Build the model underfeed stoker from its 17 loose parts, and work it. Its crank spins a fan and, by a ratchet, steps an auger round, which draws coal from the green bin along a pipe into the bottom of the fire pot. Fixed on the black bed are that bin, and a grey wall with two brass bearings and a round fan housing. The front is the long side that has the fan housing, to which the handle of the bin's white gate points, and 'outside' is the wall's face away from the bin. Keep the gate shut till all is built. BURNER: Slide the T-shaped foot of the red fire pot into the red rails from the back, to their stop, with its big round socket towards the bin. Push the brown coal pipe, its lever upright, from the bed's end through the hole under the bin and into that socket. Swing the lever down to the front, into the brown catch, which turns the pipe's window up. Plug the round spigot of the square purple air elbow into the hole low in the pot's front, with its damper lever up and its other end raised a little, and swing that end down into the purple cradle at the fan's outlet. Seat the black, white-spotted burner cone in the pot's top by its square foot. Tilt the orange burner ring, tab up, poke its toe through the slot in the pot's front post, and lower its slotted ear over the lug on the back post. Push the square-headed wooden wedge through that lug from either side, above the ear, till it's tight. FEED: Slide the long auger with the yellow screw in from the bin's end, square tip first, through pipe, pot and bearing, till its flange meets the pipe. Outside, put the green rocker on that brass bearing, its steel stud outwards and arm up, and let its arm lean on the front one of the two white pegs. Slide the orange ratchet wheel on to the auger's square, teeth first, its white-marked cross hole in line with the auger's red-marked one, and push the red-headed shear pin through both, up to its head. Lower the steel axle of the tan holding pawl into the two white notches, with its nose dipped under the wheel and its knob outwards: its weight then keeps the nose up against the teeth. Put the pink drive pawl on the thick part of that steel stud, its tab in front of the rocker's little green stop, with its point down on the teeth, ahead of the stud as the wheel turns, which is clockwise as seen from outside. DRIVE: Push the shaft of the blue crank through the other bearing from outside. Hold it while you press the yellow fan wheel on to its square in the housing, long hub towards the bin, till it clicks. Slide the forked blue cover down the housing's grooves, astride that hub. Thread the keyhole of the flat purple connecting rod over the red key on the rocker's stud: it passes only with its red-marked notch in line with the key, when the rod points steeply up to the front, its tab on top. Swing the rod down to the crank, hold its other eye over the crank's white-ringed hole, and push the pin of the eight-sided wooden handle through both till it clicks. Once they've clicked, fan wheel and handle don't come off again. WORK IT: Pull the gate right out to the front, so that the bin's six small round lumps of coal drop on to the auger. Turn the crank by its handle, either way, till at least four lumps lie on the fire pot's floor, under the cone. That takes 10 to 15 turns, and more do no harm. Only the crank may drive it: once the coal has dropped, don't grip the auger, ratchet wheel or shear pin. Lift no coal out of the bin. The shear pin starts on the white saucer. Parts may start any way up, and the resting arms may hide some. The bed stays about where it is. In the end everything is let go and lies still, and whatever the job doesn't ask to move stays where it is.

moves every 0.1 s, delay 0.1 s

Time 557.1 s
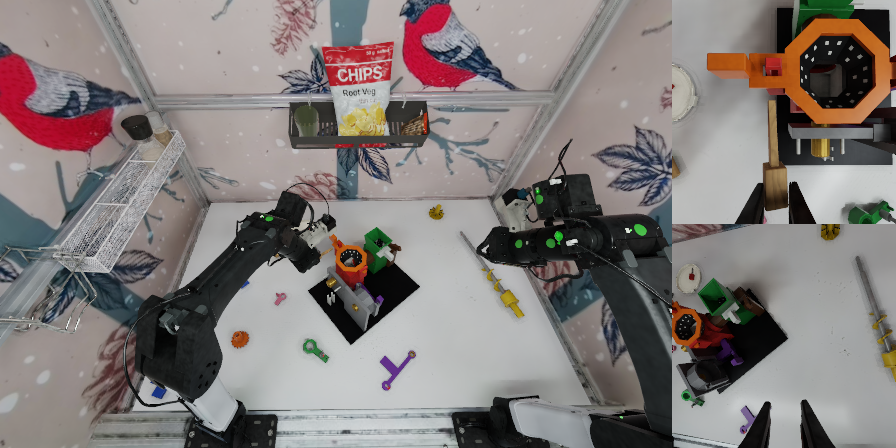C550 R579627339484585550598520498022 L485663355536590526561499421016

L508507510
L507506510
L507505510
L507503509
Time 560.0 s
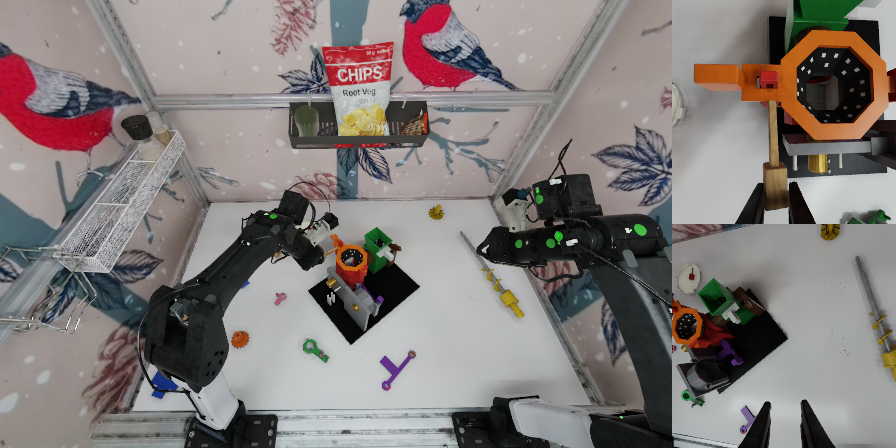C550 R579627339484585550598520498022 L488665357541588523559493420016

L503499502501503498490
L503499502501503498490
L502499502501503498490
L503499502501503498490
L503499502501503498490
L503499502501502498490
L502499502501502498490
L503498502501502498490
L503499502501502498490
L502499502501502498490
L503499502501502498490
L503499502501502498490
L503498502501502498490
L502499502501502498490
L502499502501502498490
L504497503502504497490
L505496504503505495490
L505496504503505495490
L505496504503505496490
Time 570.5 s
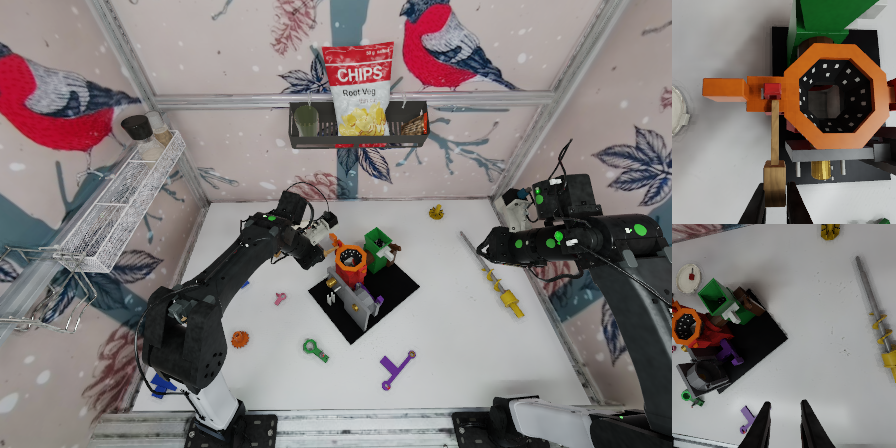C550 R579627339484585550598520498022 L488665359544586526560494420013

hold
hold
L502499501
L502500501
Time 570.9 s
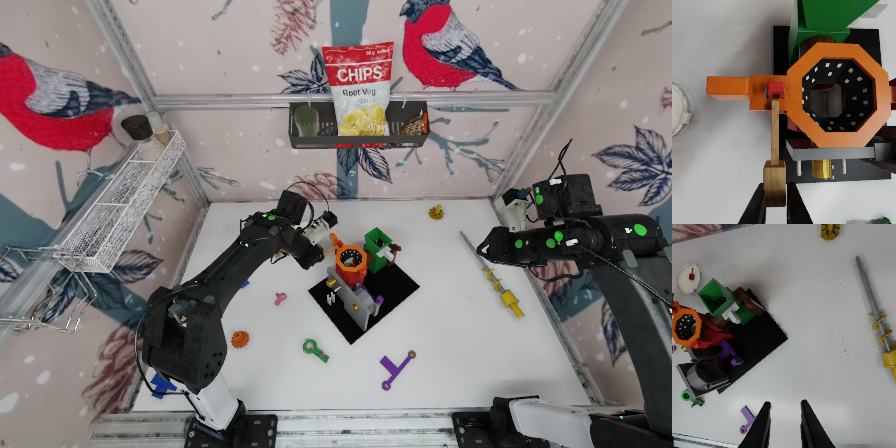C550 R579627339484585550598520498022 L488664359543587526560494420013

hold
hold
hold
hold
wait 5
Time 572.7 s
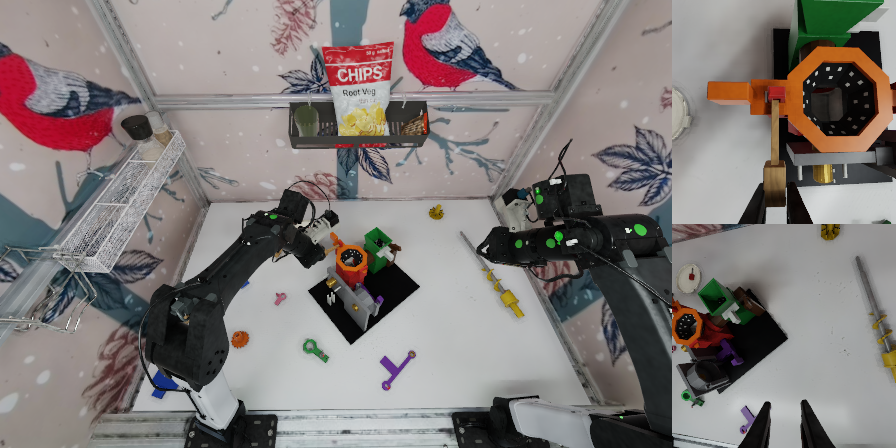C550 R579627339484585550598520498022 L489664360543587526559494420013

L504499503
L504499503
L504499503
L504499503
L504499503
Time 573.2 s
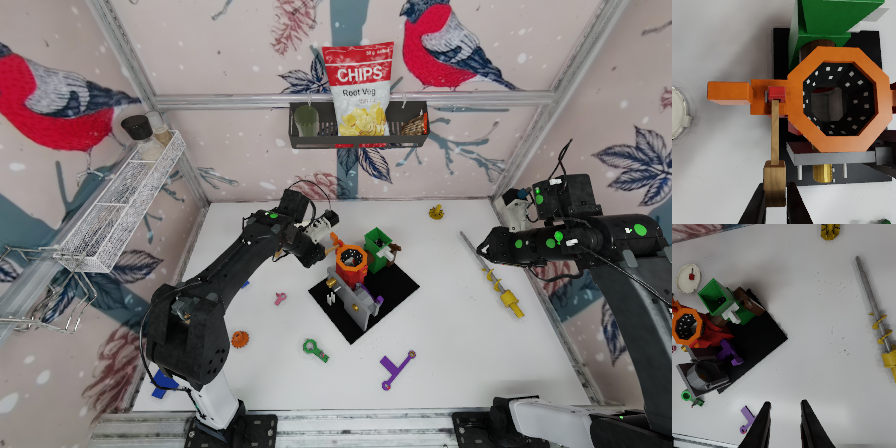C550 R579627339484585550598520498022 L489664360543587525560494420013

L504500503
L504500503
L504500503
L504500503
L504500503
L504499503
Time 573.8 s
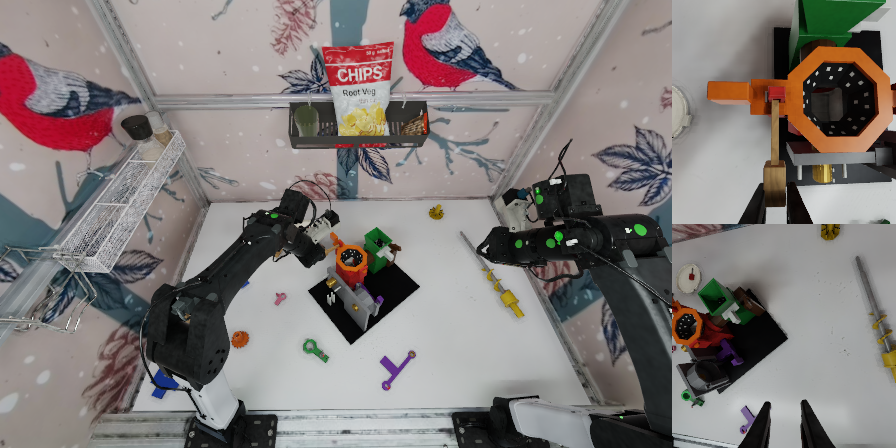C550 R579627339484585550598520498022 L489664360542587525560494420013

L504500503
L503499503
L503500503
L503500503
L503500503
L503499503
L503500503
L503500503
L503500503
L502499502
L501499501
L499499499502501500490
L498499498501501501490
L498499498
L498499498
L498499498
L498499498
L498499498
L498499498
L498499498
L498499498
L499499498
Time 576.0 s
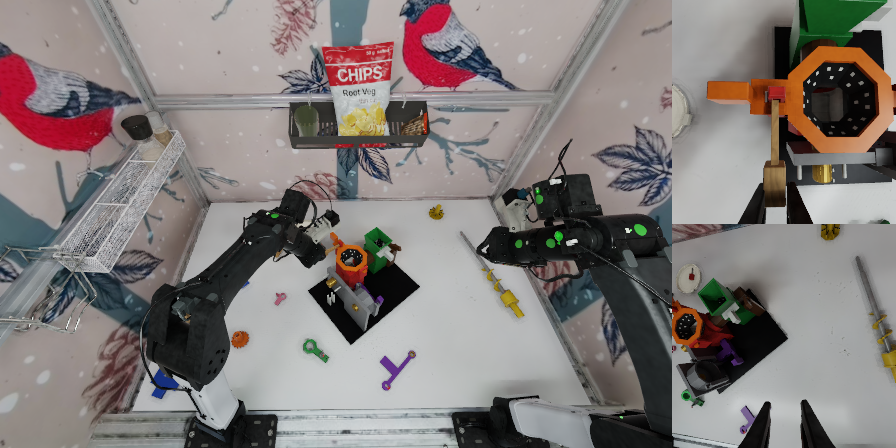C550 R579627339484585550598520498022 L489664359542587526560494420013

L499499498
L499499498
L499500498
L499500498
L499500498
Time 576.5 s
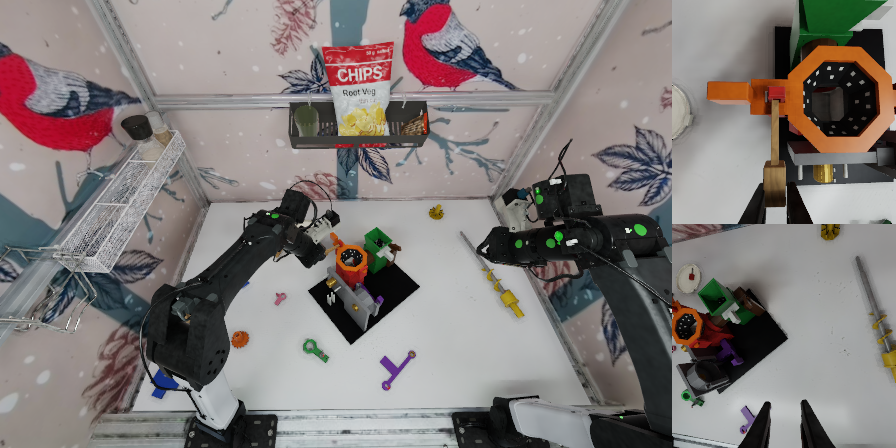C550 R579627339484585550598520498022 L489664360541587526560495420013

L499499498
L499499498
L499499498
L499499498
L498499496
L498499494
L498498495
L498498495
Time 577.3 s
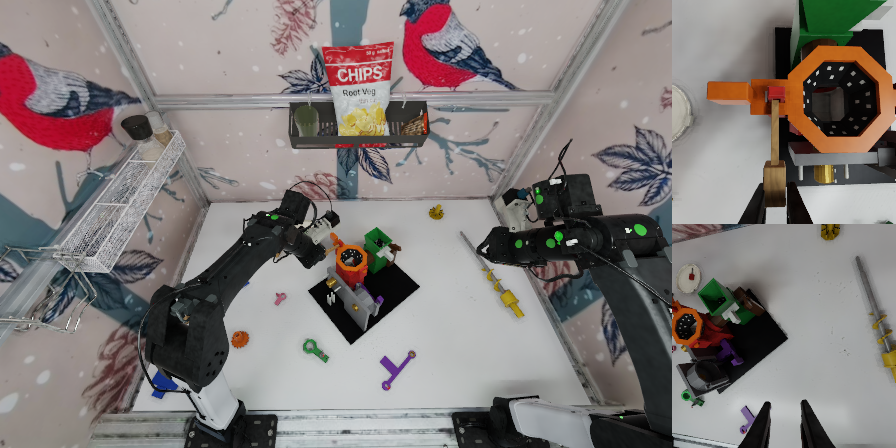C550 R579627339484585550598520498022 L489665360542587527560496420013

L498499496
L499499498
L499499498
L499499498
L499499498
L499499498
L499499498
L499499498
L499499498
L499499498
L499499498
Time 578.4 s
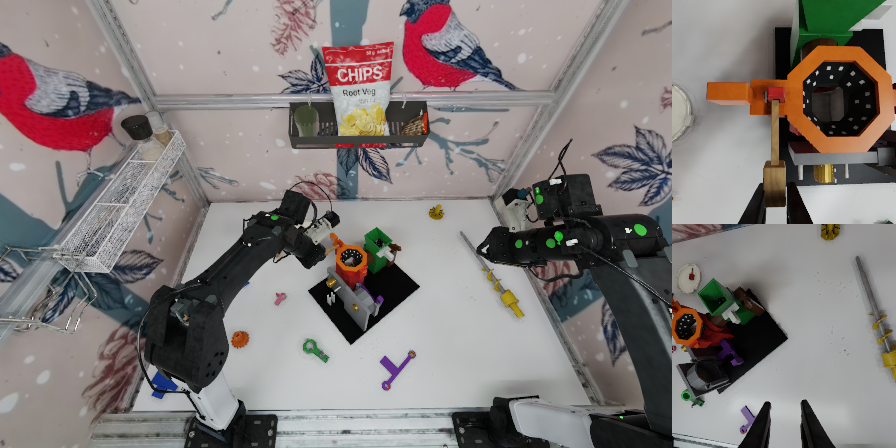C550 R579627339484585550598520498022 L489664359541587527560496420013

hold
hold
hold
hold
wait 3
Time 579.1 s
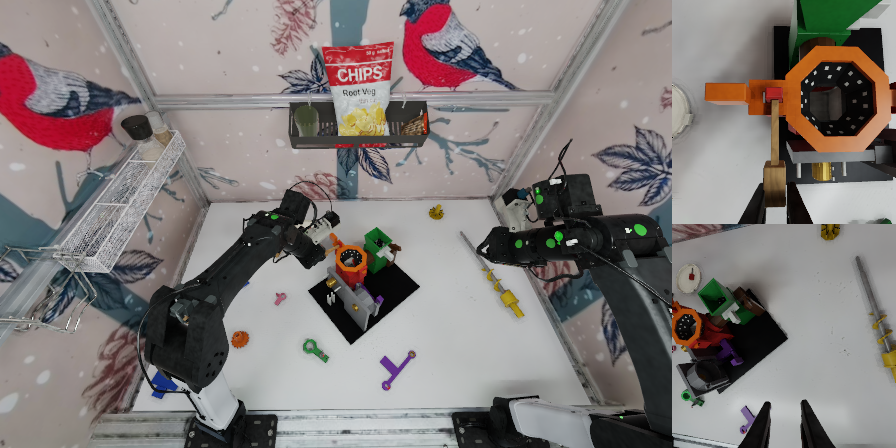C550 R579627339484585550598520498022 L489664359541587526560496420013

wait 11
L500500501501499500490
L500500502
hold
L500500502
L500500502
L500500502
L499500502
L499500502
L499500502
L500500502
hold
L499500502
L499500502
L499500502
L500500502
L500500502
L499501502
L499501502
L499501502
hold
L500501502
L501501502
L502501503
L503501503
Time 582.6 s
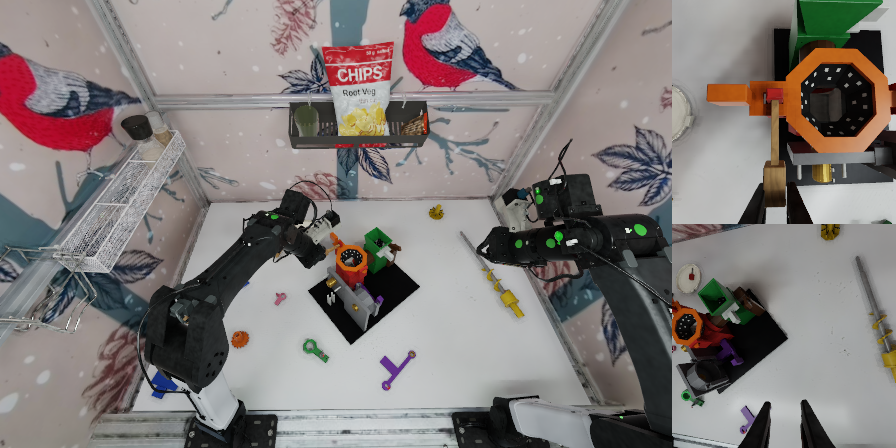C550 R579627339484585550598520498022 L489664359542587527560496420013

L503502503
L504502503
L503502503
L503502503
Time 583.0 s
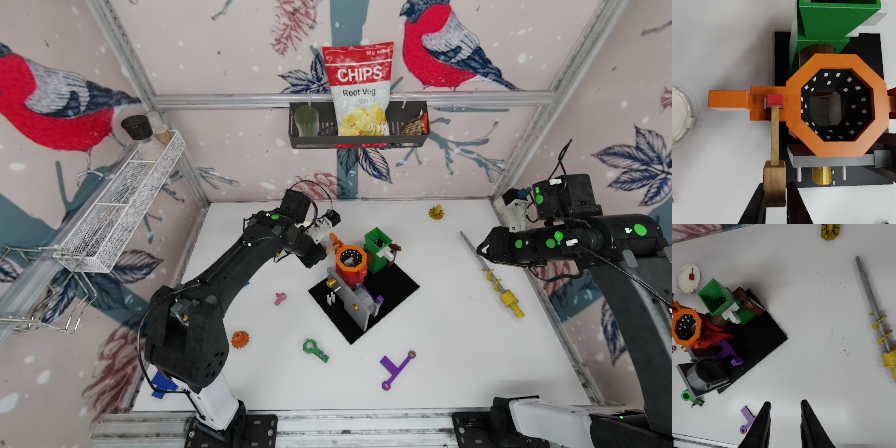C550 R579627339484585550598520498022 L490664360542586527560496420013

L502503503
L502503503
L502502502
L502502502
L502503502
L502502502
L502502502
L502502502
L502503502
L502503502
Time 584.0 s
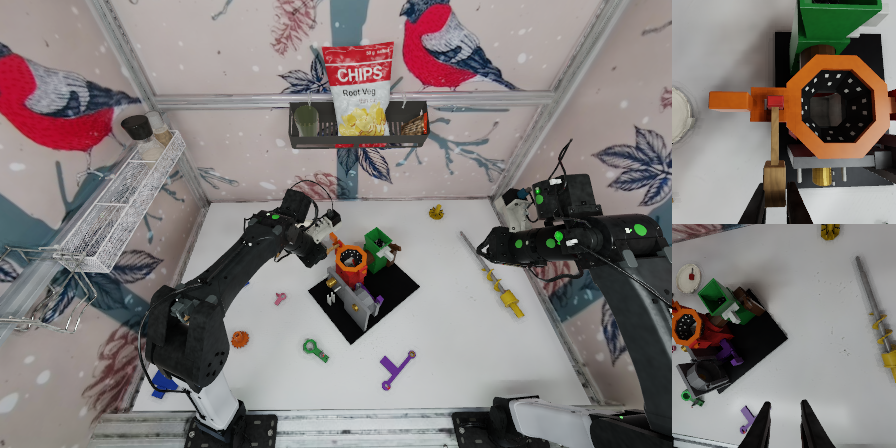C550 R579627339484585550598520498022 L490664360542587527560496420013

L501502502
L501502501
L500502501
L500502501
L501502501
L500502501
L500502501
L500502501
L500502501
L500502501
L500502500
L500502500
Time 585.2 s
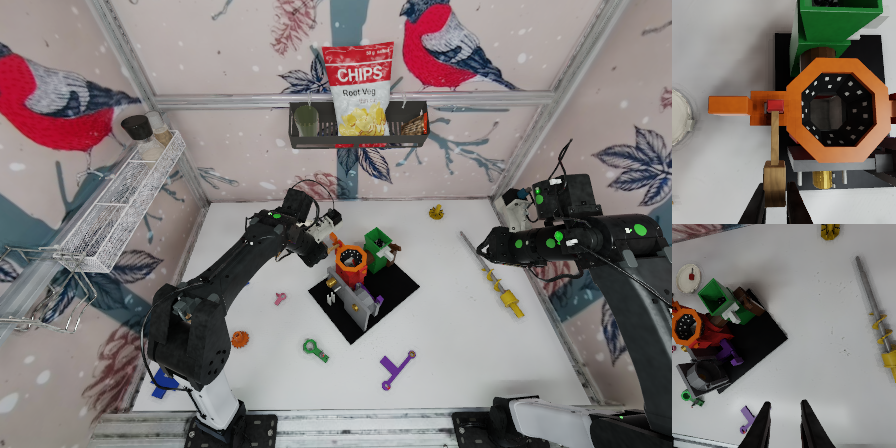C550 R579627339484585550598520498022 L490664360542587527560496420013

L499502500
L499502500
L500502500
L501502501
L504502503
L506503504500500502490
L506503505
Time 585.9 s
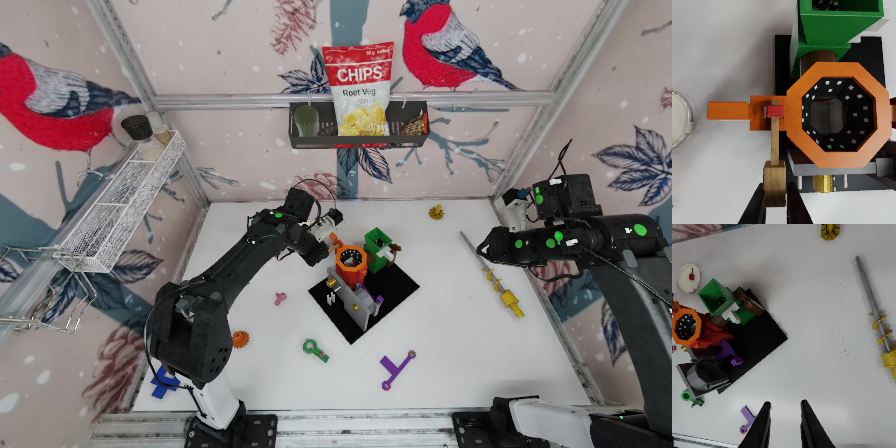C550 R579627339484585550598520498022 L492664361542587527560496420013

L506502505
L506502505
L506502504
L504501503
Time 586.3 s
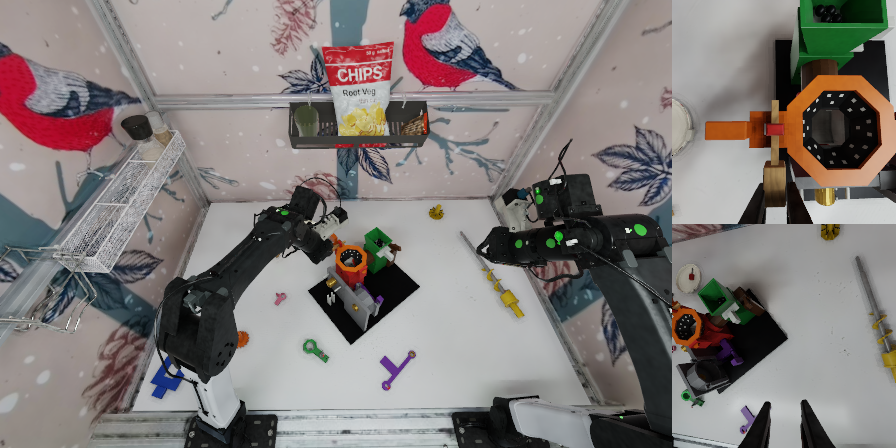C550 R579627339484585550598520498022 L494664363541587528560497420013

L504501503
L505501503
L504501503
L503500502
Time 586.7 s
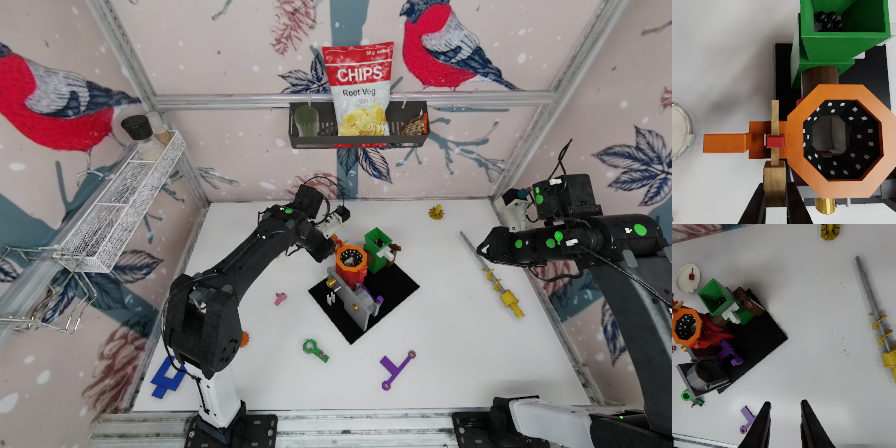C550 R579627339484585550598520498022 L496665364541587527560497420013

L503501502
L503501502
L503501502
L503501502
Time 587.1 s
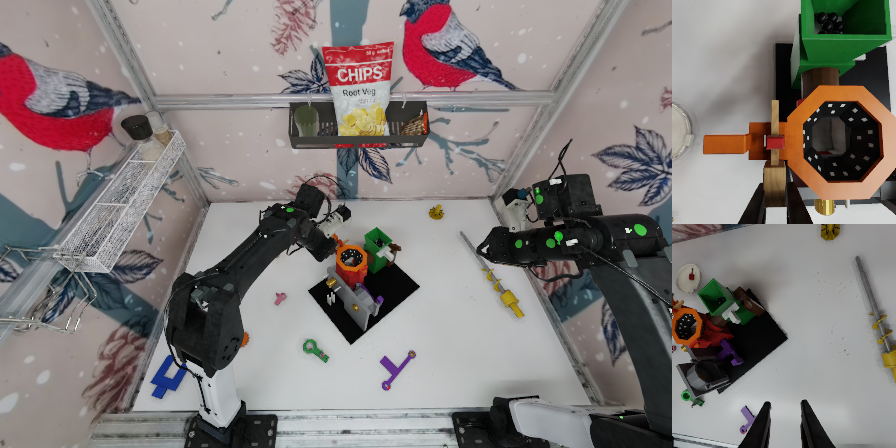C550 R579627339484585550598520498022 L496664364540588527560497420013

L503501502
L503501502
L503501502
L502501502
L502501502
L502501502
L502501502
L502501502
L502501502
L502501502
L502501502
L502500502
L502500502500500500530
L502500502500500500530
L501500501500500500523
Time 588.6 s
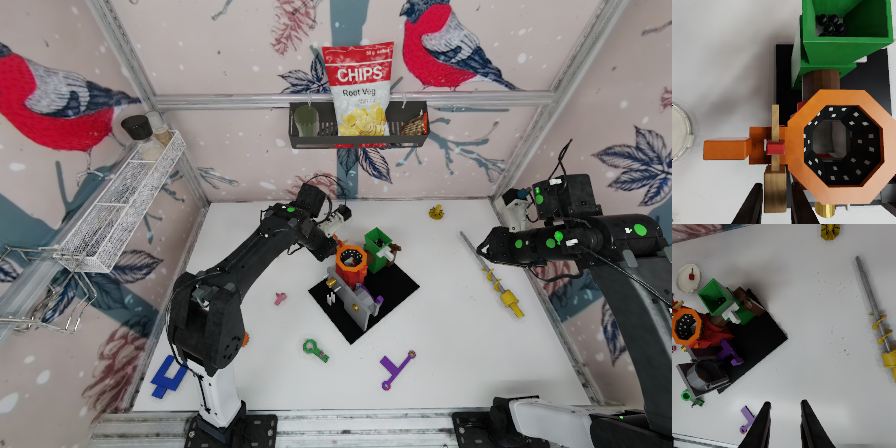C550 R579627339484585550598520498022 L497665366540587528560497420030

L494498495
L491498493497499502500
L491499491497499502500
L490499491496499502500
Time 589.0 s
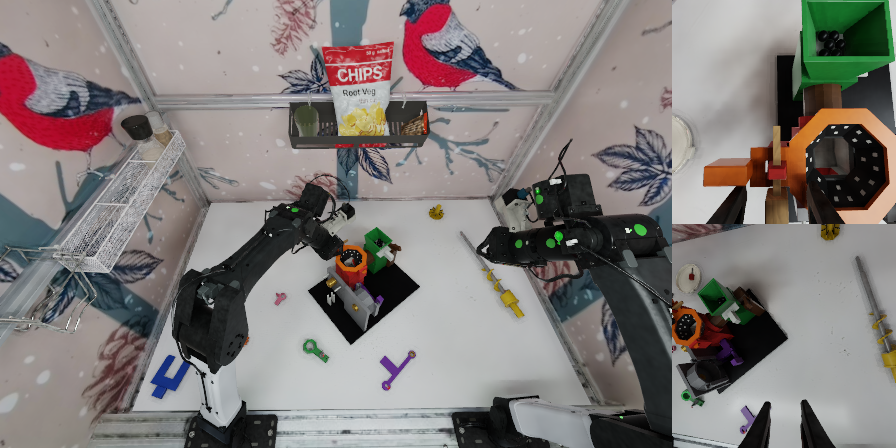C550 R579627339484585550598520498022 L499665367542586529560498420042

L490499491497499502500
L490499491497500502500
L490499491497500502500
L490499491497500502500
L490499491497500502500
L490499491497500502500
L491499491497500502500
L492499491497500502500
L494498492
L494497492
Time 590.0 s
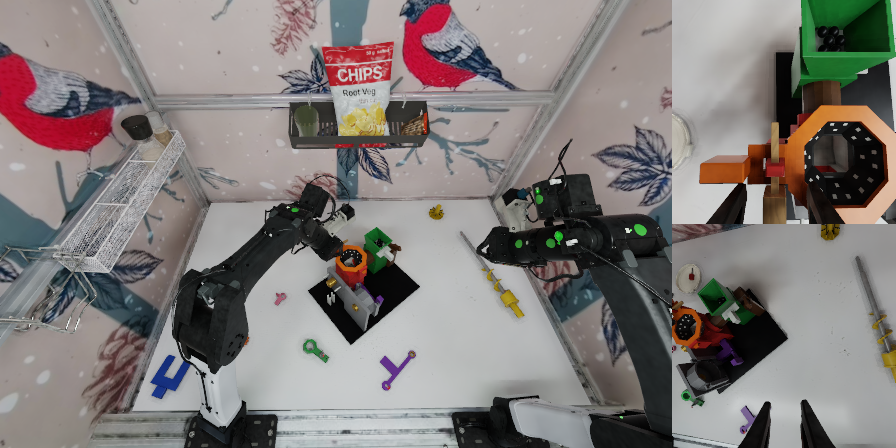C550 R579627339484585550598520498022 L499665367541587528560498420042

L494498492
L494498492
L494498492
L494498492
L494498492
L495498493
L496498495
L497497498
L498497499
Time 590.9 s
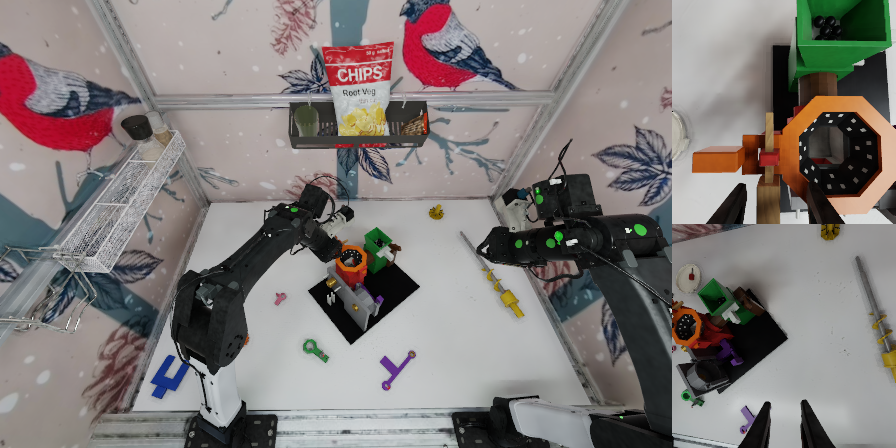C550 R579627339484585550598520498022 L498665365540588526560496420042

L498497500
L498497500
L498497501
L498497501
L499497501
L498497501
L499497501
L499497501
L498497501
L494486498503500499500
L489476496504501499500
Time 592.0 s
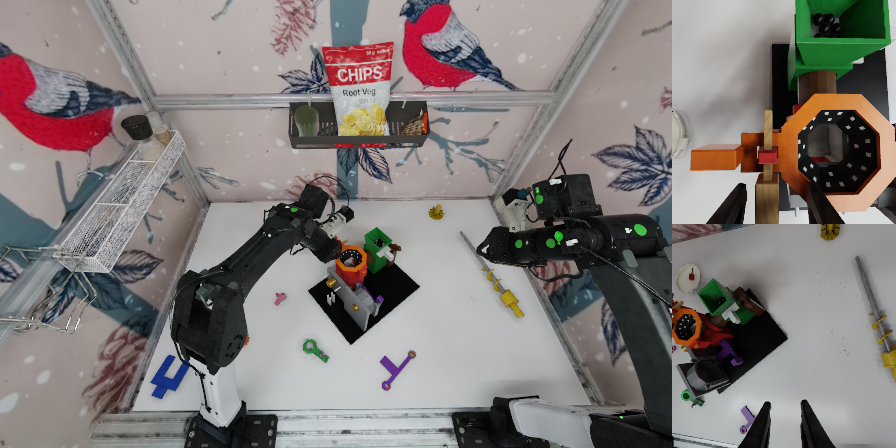C550 R579627339484585550598520498022 L498665364540588526560496420042

L485467493504501499500
L484463491504501498500
L481464491503500498500
L479465491503499498500
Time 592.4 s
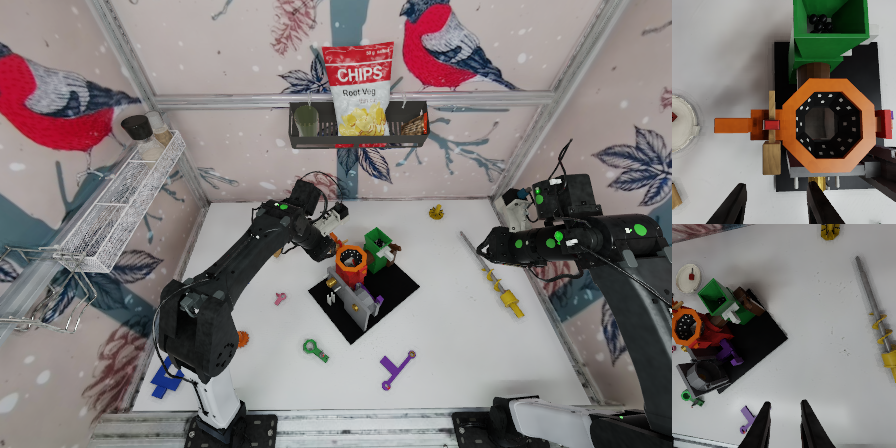C550 R579627339484585550598520498022 L493658361539588527560498420042

L471476492501496498500
L464488493499494498500
L466497495498494498500
L466506502492491497493
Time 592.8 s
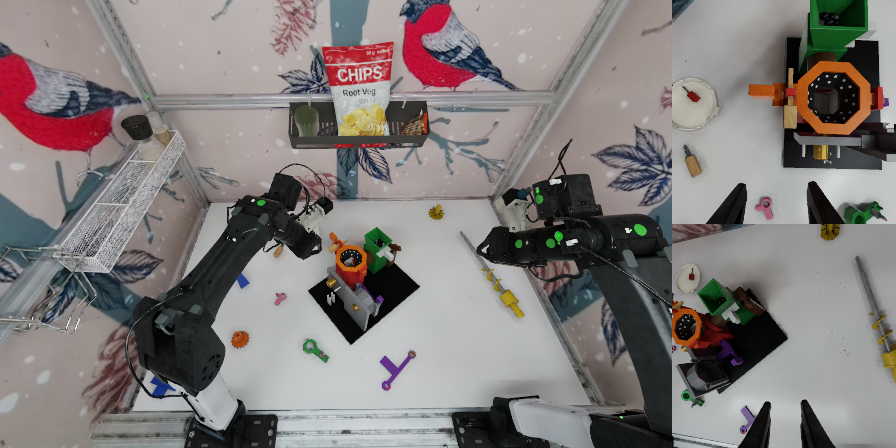C550 R579627339484585550598520498022 L483652359538587530565498424042

L468508511489489494493
L479505512491492494495
L490506517487493490495
L500507516482495487495
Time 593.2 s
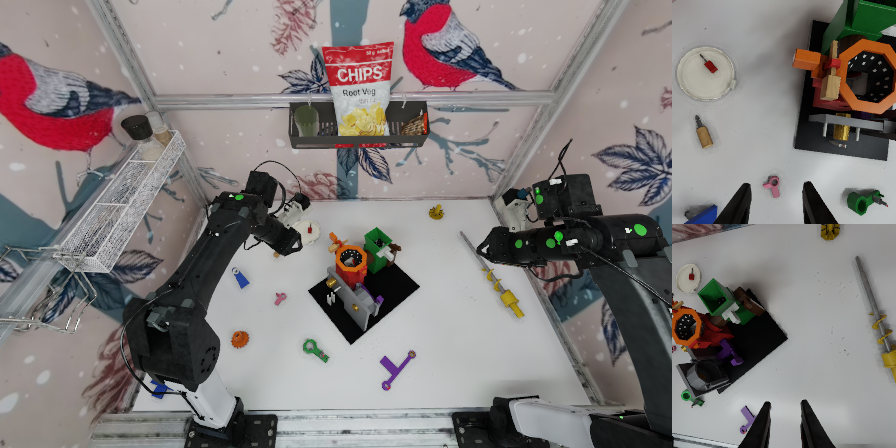C550 R579627339484585550598520498022 L472652361536589527572491431034

L510511518478496483493
L514518514475497482495
L521524506473499481493
L525525501472499480495
